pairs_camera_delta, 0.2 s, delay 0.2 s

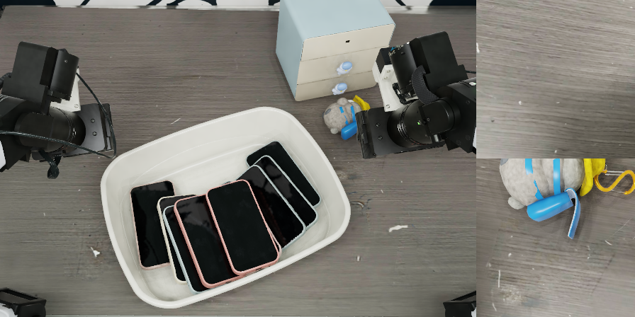R 225 -37 730, -7 7 100, 99 -15 8, 66. L -233 -36 728, 3 0 100, 99 -15 -3, 66. Camera 718, 0 -55 -83

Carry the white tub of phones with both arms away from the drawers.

R: position x=-32 y=+41 z=-27 rotation rx=-14.0 ry=+2.2 rz=-1.9 grip=-11 | L: position x=+18 y=+54 z=-37 rotation rx=-15.3 ry=-3.2 rz=-4.6 grip=-12
